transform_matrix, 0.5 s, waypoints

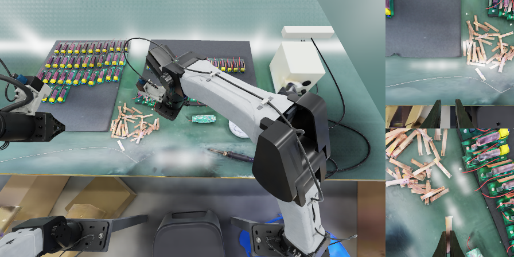R 372 55 86, 14 33 -93, 91 -41 -1, 6. L 265 330 175, 41 0 -91, -1 -100 0, 19. Camera 81 -45 566, 43 2 -90, 2 -100 -1
right matrix: 0.386 0.912 0.141 0.372 0.851 -0.411 0.328 0.055 0.357 -0.007 -0.934 0.086; gripper: 0.006
left matrix: 0.911 -0.005 0.413 0.265 -0.005 -1.000 -0.001 0.330 0.413 -0.001 -0.911 0.175; gripper: 0.019

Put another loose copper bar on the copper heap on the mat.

right matrix: 0.420 0.895 0.151 0.342 0.844 -0.447 0.297 0.112 0.333 0.003 -0.943 0.057; gripper: 0.002
left matrix: 0.910 -0.005 0.414 0.265 -0.005 -1.000 -0.001 0.330 0.414 -0.001 -0.910 0.175; gripper: 0.020
